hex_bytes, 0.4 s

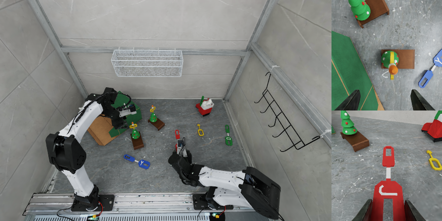R 98 785 372, -3 46 89, 99 -7 7, 43. L -218 692 491, 38 91 15, 34 1 -94, 70. Camera 876, 2 76 65, 100 -2 0

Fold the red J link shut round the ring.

81B5E27128BF8157AFFFF80080080080080080040E
